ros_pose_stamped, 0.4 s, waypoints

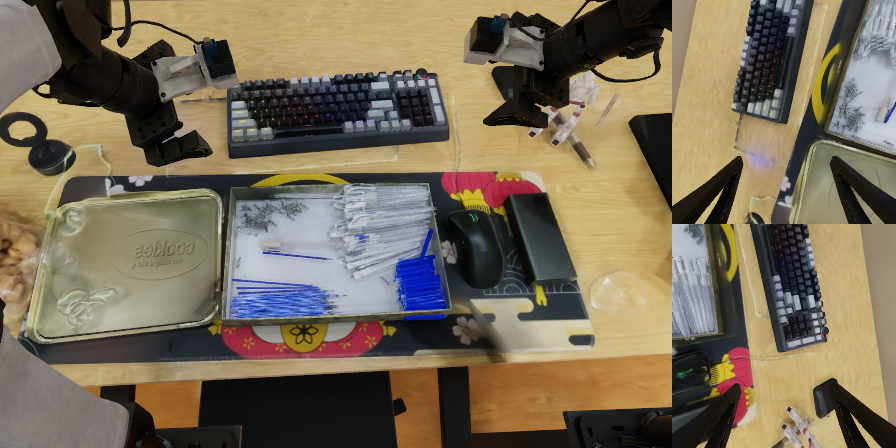R 448 -146 158, 33 42 -84, 94 -13 31, 93. L 410 268 145, 37 -36 -86, -92 -29 -27, 93. Camera 20 100 575, 47 -4 -88, -4 -100 2
right_pose: {position: {x: 0.4479, y: -0.1463, z: 0.1580}, orientation: {x: -0.699, y: -0.657, z: -0.279, w: 0.042}}
right_gripper: {position: 0.0933}
left_pose: {position: {x: 0.4104, y: 0.2682, z: 0.1451}, orientation: {x: 0.757, y: -0.597, z: 0.264, w: 0.027}}
left_gripper: {position: 0.0930}

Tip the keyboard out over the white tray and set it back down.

right_pose: {position: {x: 0.4311, y: -0.1435, z: 0.1938}, orientation: {x: -0.732, y: -0.621, z: -0.276, w: 0.051}}
right_gripper: {position: 0.0941}
left_pose: {position: {x: 0.3981, y: 0.2586, z: 0.1855}, orientation: {x: 0.780, y: -0.562, z: 0.274, w: 0.034}}
left_gripper: {position: 0.0937}
